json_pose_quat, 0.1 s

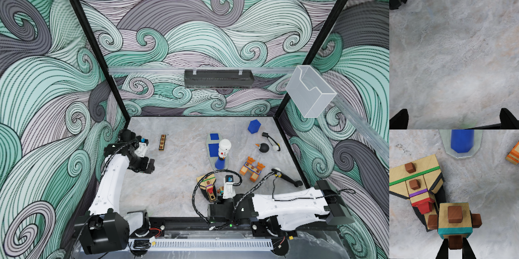R 105 -73 121, 61 5 -79, -1 -100 -7, 13. L 228 314 169, 25 -5 -97, -17 -98 0, 98. Camera -138 68 869, 66 -1 -75, 0 -100 0
{"right": {"position": [0.105, -0.073, 0.121], "rotation": [0.030, -0.946, 0.014, -0.321], "gripper": 0.013}, "left": {"position": [0.228, 0.314, 0.169], "rotation": [0.013, 0.988, -0.086, 0.126], "gripper": 0.098}}

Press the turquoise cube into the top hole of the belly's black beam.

{"right": {"position": [0.106, -0.054, 0.132], "rotation": [0.053, -0.904, -0.065, -0.419], "gripper": 0.000}}
